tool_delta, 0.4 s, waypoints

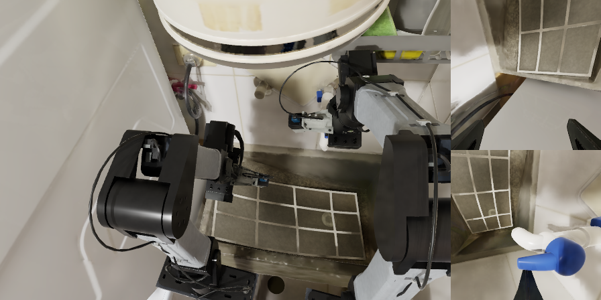R 168 616 448, -4 93 38, 15 -37 92, 0. L -105 733 427, -2 91 42, -23 41 -88, 90. Camera 969, -12 82 57, 99 14 0

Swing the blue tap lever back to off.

R468493474503504500512 L501505503497500500502
